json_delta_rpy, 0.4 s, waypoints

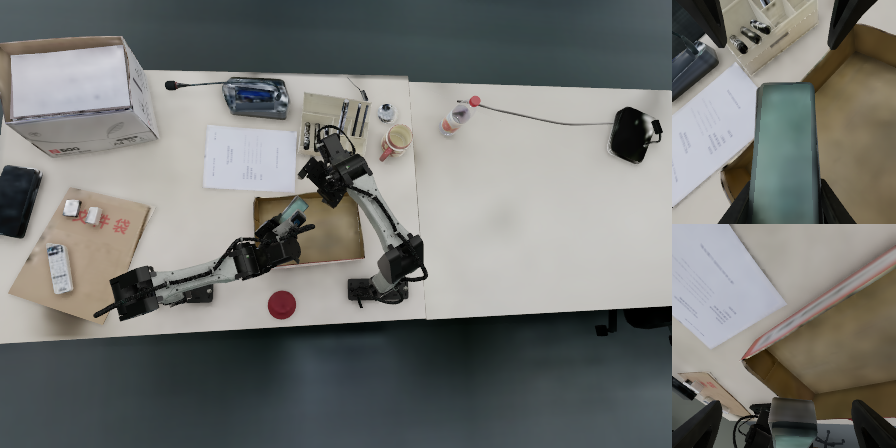R 294 -85 175, 0 38 -93, -61 -73 -30, 93. L 196 -6 155, 68 -32 -66, -61 -74 -27, 43. Camera 9 8 1331, 15 -14 -98, -1 -99 14

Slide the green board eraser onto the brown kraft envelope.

{"right": {"position": {"x": 7.8, "y": -18.1, "z": -2.0}, "rotation": {"roll": -1.7, "pitch": 2.7, "yaw": 1.4}, "grip": 1.00}, "left": {"position": {"x": 1.0, "y": 80.0, "z": 10.0}, "rotation": {"roll": 0.2, "pitch": -0.4, "yaw": 1.0}, "grip": 0.00}}
